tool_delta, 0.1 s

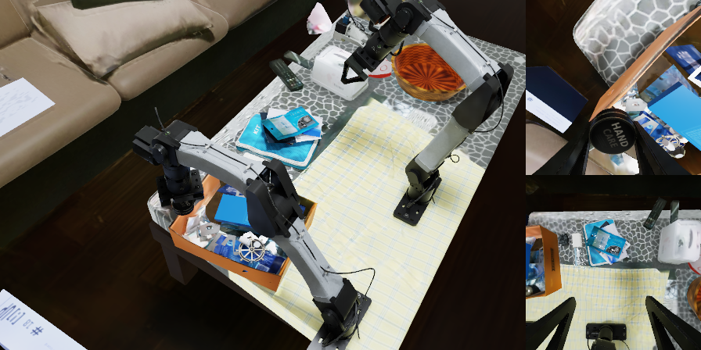R 237 747 989, -41 88 25, 55 2 83, 92. L -196 919 685, -5 99 9, 96 2 28, 54. Camera 1060, 0 76 65, 100 0 0

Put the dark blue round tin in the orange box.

R500500500 L468542486491505556495
